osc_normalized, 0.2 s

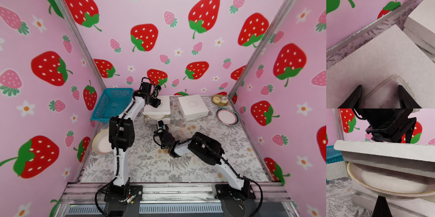R 403 128 97, 93 36 5, 36 -93 2, 0. L 556 133 145, 54 -39 -75, -61 -80 -2, 54. Camera -51 89 798, 64 -1 -77, -1 -100 0

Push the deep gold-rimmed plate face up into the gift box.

[0.075, -0.001, 0.002, 0.006, 0.007, -0.014, 1.00, 0.000, 0.000, 0.000, 0.000, 0.000, 0.000, -0.15]
